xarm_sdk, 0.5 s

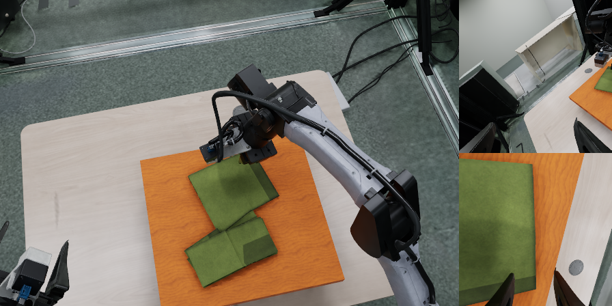R 447 -47 134, 16 32 -93, 95 22 24, 38. L 246 299 385, 92 -38 -12, -38 -77 -51, 80. Camera -11 72 1064, 44 -10 -89, -21 -98 0
right.set_servo_cartesian([446.7, -47.2, 133.5, 165.7, -15.5, 107.0])
right.set_gripper_position(353)
left.set_servo_cartesian([245.8, 299.3, 384.6, -103.4, -58.1, -100.9])
left.set_gripper_position(739)

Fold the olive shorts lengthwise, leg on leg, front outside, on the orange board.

right.set_servo_cartesian([445.1, -48.3, 120.6, 165.6, -15.1, 107.5])
right.set_gripper_position(367)
left.set_servo_cartesian([245.9, 299.3, 384.5, -103.4, -58.1, -100.8])
left.set_gripper_position(732)
